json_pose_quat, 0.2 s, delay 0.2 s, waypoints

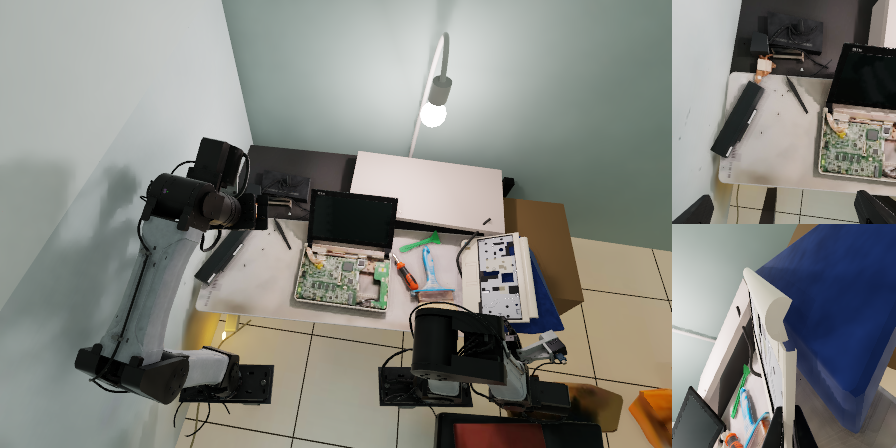R 133 -412 71, 92 -24 -31, -39 -44 -81, 7. L 276 174 301, 46 0 -89, 2 -100 1, 95. Camera -121 -34 931, 51 2 -86, 2 -100 -1
{"right": {"position": [0.133, -0.412, 0.071], "rotation": [0.218, -0.651, 0.480, -0.546], "gripper": 0.007}, "left": {"position": [0.276, 0.174, 0.301], "rotation": [0.002, 0.972, 0.011, 0.237], "gripper": 0.095}}

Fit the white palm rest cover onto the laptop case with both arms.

{"right": {"position": [0.132, -0.391, 0.153], "rotation": [0.213, -0.648, 0.491, -0.542], "gripper": 0.000}}
